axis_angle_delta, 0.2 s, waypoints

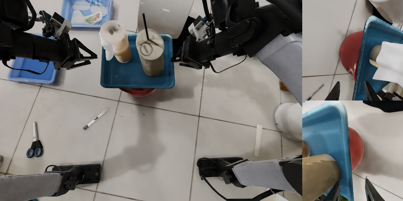R 412 -113 185, 19 50 -85, -9 -85 -52, 38. L 423 191 196, 24 -56 -79, 10 -80 60, 38. Camera 203 -1 557, 19 -3 -98, -4 -100 2

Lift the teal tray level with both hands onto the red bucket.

right position: 1.7 -2.7 6.6; rotation: -0.15 -0.99 -0.03 6.9; gripper: 3.8
left position: 0.9 1.3 5.6; rotation: -0.18 -0.85 -0.49 6.2; gripper: 3.8
